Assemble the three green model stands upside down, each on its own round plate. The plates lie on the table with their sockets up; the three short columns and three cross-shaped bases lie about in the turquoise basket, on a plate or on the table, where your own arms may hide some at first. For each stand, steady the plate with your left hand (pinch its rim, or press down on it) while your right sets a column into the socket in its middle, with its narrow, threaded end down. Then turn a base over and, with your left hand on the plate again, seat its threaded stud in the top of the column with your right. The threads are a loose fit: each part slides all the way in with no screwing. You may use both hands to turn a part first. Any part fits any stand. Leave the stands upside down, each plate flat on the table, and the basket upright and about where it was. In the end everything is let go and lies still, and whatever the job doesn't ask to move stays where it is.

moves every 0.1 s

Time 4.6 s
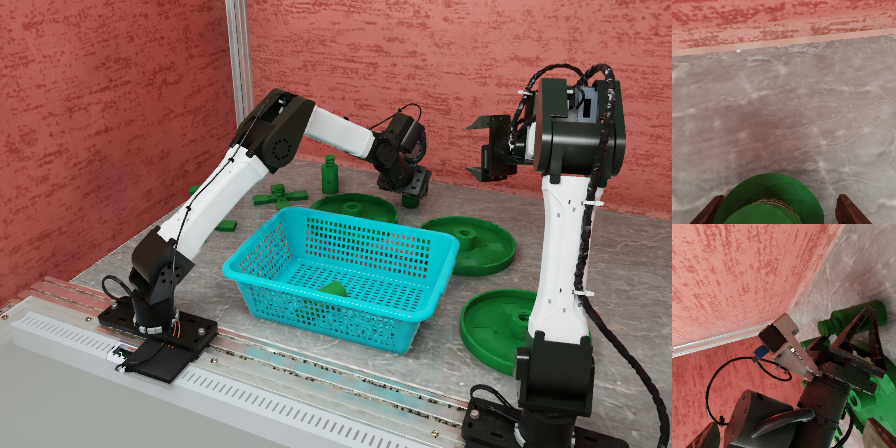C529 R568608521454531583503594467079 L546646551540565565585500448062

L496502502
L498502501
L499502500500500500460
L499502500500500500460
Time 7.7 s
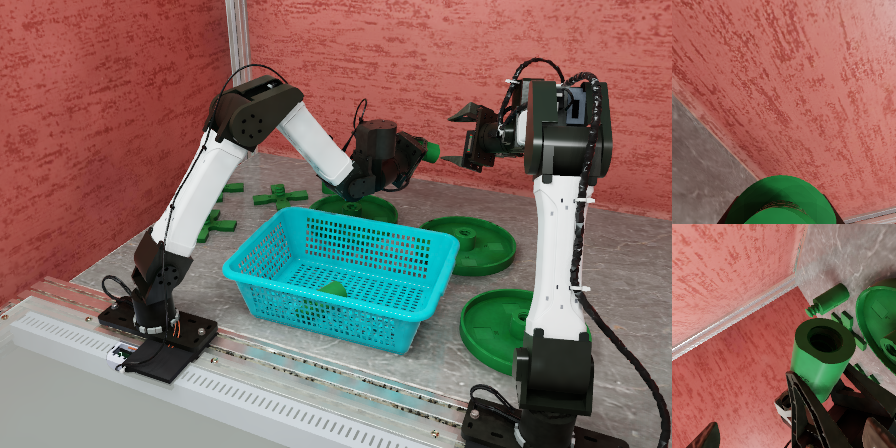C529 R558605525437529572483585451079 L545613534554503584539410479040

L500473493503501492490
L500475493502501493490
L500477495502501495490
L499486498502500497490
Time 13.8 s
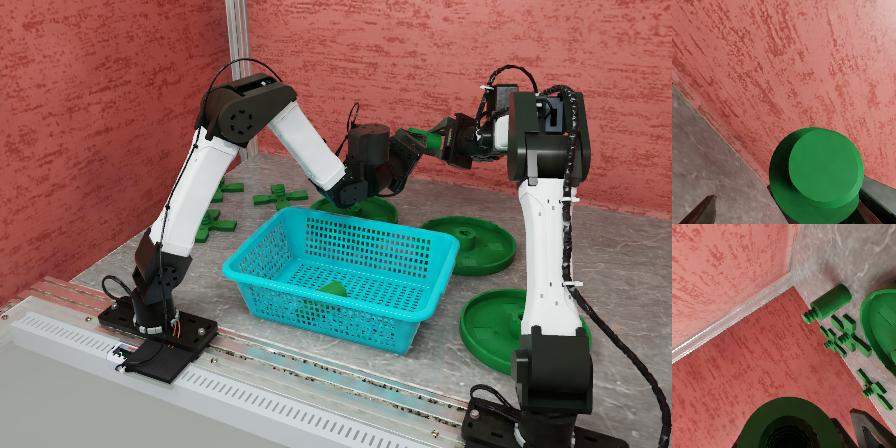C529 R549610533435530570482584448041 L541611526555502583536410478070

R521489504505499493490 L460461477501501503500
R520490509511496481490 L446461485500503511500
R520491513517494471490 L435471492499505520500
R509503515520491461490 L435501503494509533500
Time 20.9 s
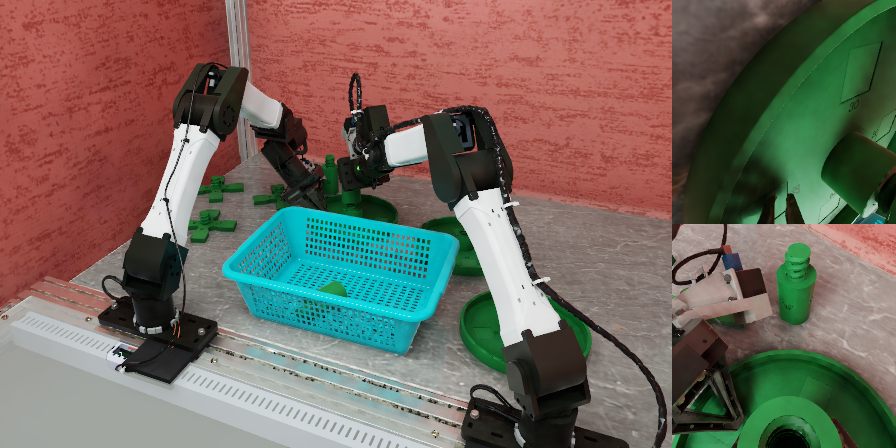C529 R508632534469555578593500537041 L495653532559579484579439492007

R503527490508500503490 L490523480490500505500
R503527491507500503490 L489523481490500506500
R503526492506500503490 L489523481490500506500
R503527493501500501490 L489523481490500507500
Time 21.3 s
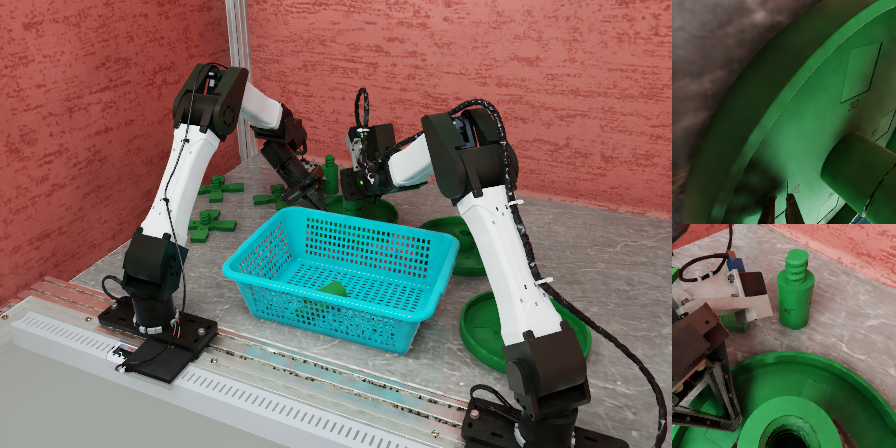C529 R508634532467544583593500537041 L495653532560578484578438493007

R503531492497500500490 L489523481490500507500
R503537491493500498490 L489524481490500507500
R503543489491500497490 L489523481490500507500
R503542490491500497490 L489523481490500507500
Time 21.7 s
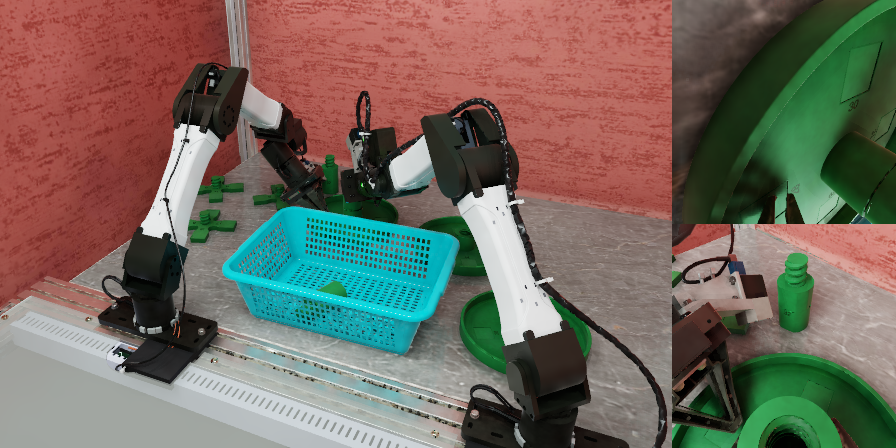C529 R508634532467543584593500537041 L495653532560578484578438493007

R504542490491500497490 L489523481490500507500
R504542490490500497490 L489523482491500507500
R504542490490500497490 L489523481490500507500
R503542490490500497490 L489523481490500507500
R503542490490500497490 L489523482490500507500
R503542490490500497490 L489523482491500507500
R504541490490500497490 L489523482491500507500
R503520495495500499490 L492518486493500505500
R502500501500500500490 L494512491495500503500
R502500500500500500536 L496504495497500502500
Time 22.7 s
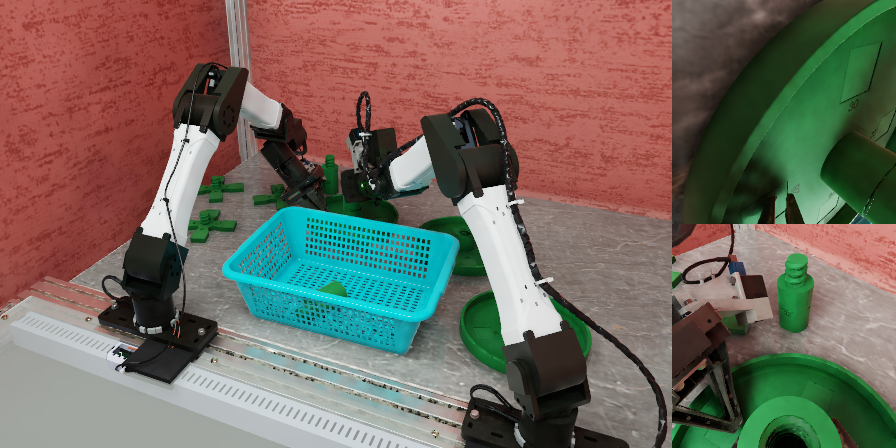C529 R508634532467542584593500537042 L495653532560578484578438493007

R503500499499500500536 L499496499500500500500
R503499498499500500532 L498489498
R504498496 L497481498
R506493492 L493472497
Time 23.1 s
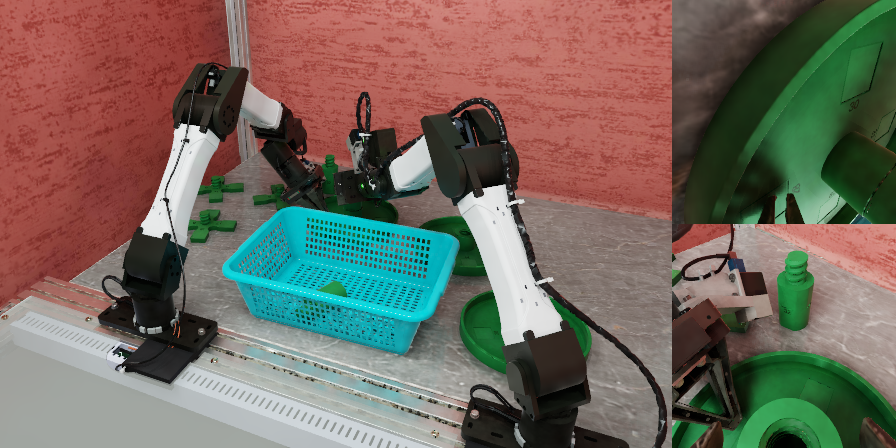C529 R509634531467543584593500537075 L495652532559579484579439493007

R508487488 L491464497
R510478482 L486456496
R512472478 L481449496
R510469477499501508500 L473452505505497506500
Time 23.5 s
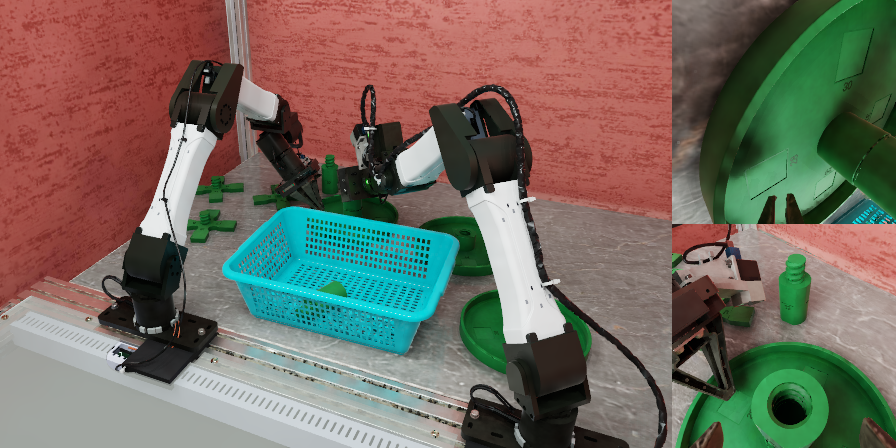C529 R511628525467543584593500537075 L491647532558580482580441493007

R508469479497501515500 L467458513510494514500
R503472486494502524500 L458470525514491523540
R499475491491502529500 L449479534517488529540
R494482500490501530500 L446481543518485532537
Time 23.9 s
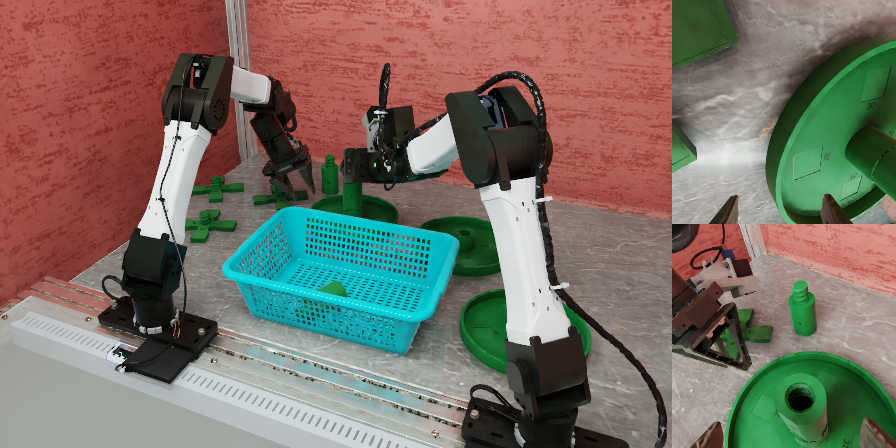C529 R512618521460539583592520534075 L481643540540592497591460492050

R491486507490500529500 L446479547520482533517
R491487508491500525500 L458478543519482530509
R492486509492500522500 L468484535517482527500
R495497506492500518500 L478495522513485521500
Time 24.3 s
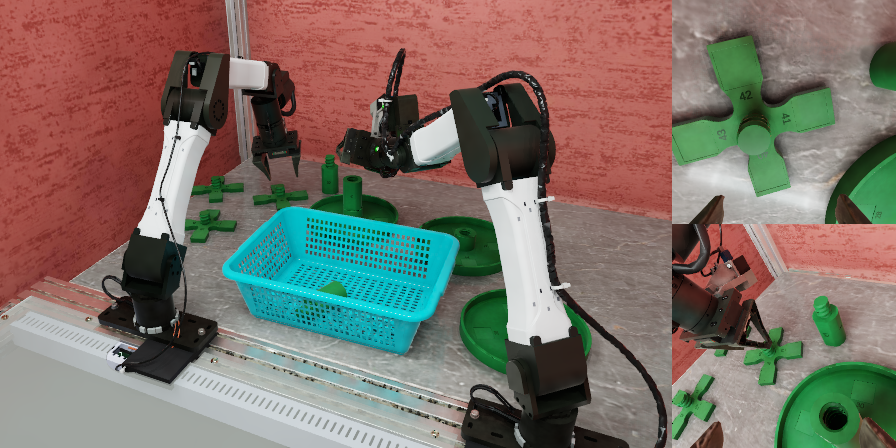C529 R509611522452533581584543532075 L469638553511597519599488501062

R497503503491499514500 L486504513510487516500
R499507503493499509500 L492505506506491510500
R500507504495500506500 L493504503503493506500
R500508505497500503500 L494501501501495503500
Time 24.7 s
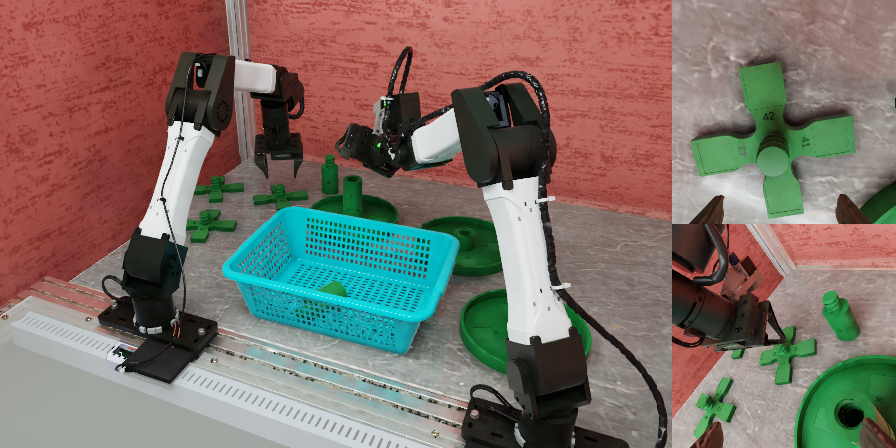C529 R508610522449533580580552529075 L468639555500597526600498507062

R501508505 L496500499500497501500
R501508505 L497500498
R501508505 L498499498
R501509505 L498500498
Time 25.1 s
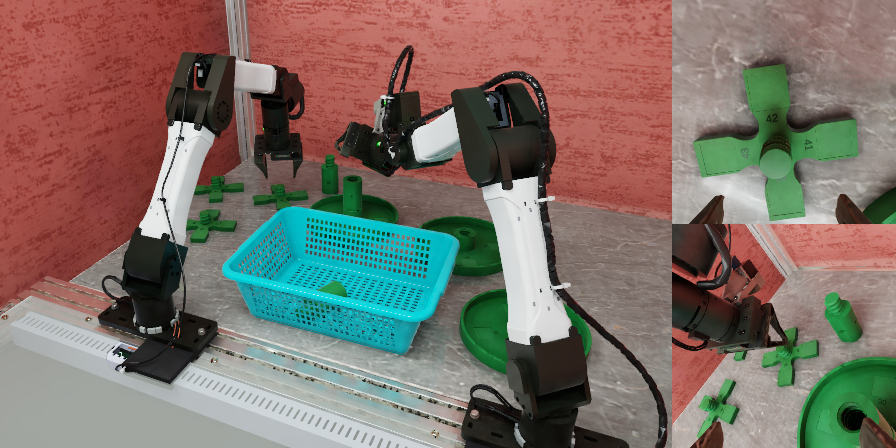C529 R508610522449532579579553530075 L467639556499596527600499508062

R501510503 L498499498
R501508501 L498500498
R500503500 L499499498
L499499499
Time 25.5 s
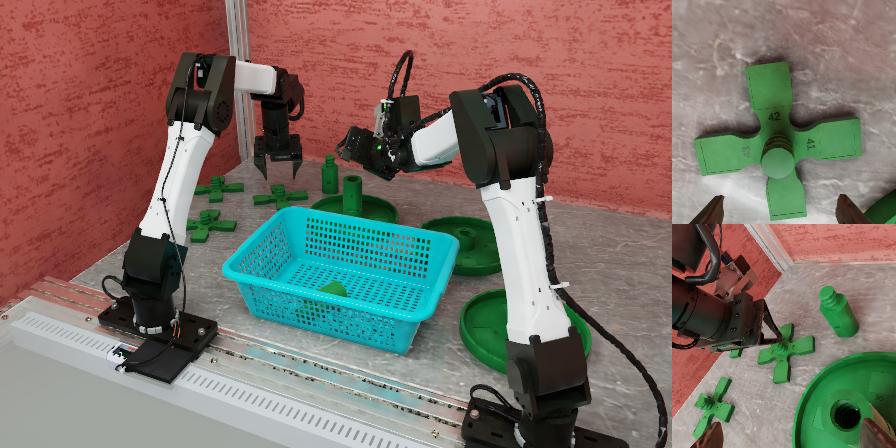C529 R509613523449534579579554528075 L467640555499597526600499509062

L499498499
L499497500
L499498500
L499497500
L500497500
L499497500
L499497500
L500497500
L500497500
L500497501
L500497501
L500497501
L500497501
L500497501
L499507504501500500500
L498516508502499501500
L497526511
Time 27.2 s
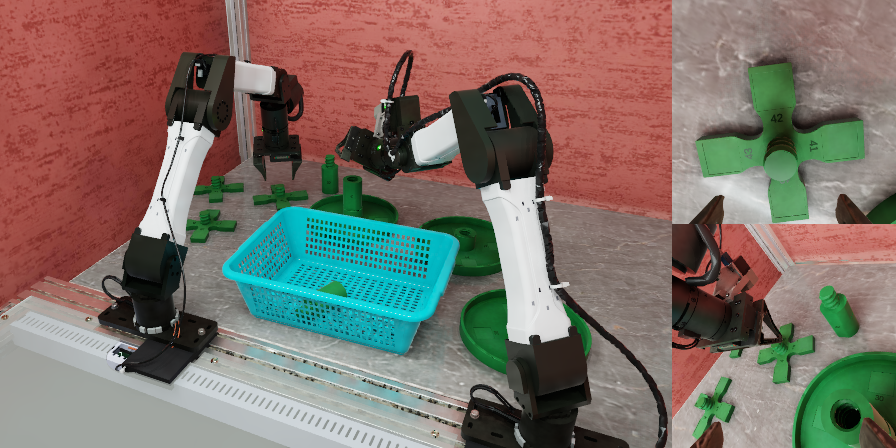C529 R509613523449534579579554528075 L467640556498596526600499510062

L496535512
L497537511
L498538509
L500533505
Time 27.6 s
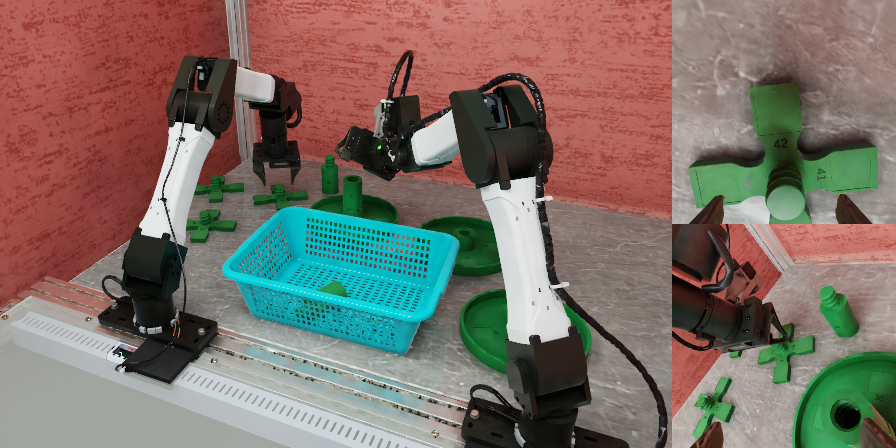C529 R509613523449534579579554528075 L466645559498596528599498511062

L500528503
L500523502
L500522501
L499522499498501502479
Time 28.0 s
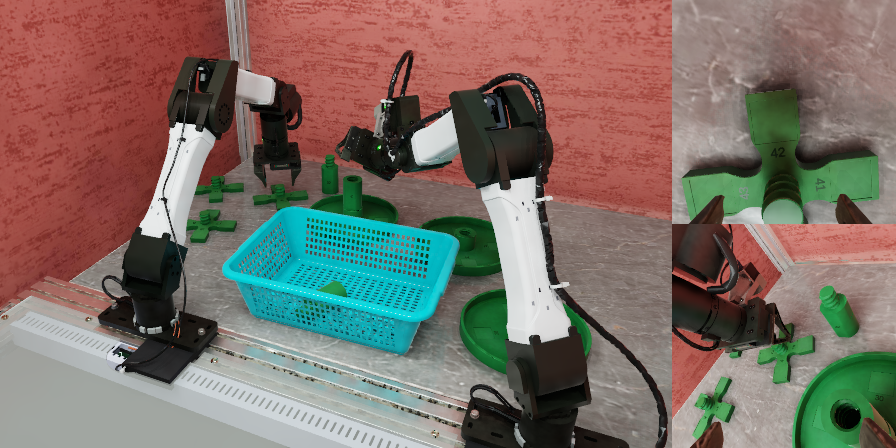C529 R509613523449534579579554528075 L466646560499596529599498511058

L499522499497501502479
L499522498497501502489
L499518499497501502500
L500511499
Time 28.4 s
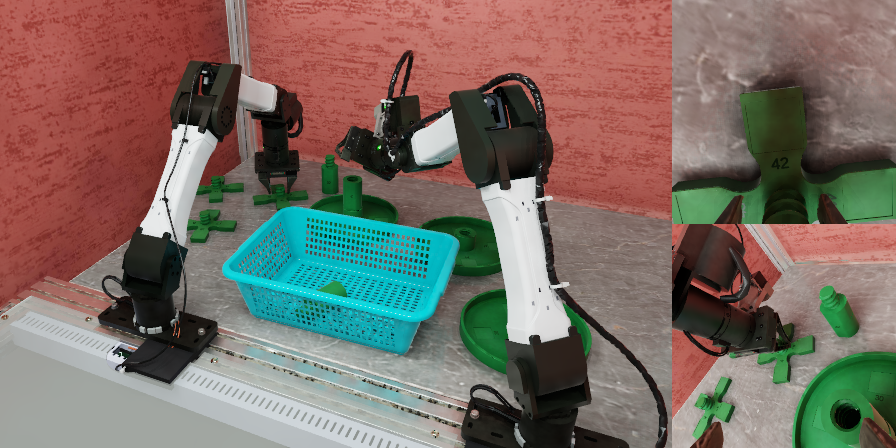C529 R509613523449534579579554528075 L466651559497596527599500510042

L500503500
L501499501501500500460
L501499501501500500460
L501499499500500500479
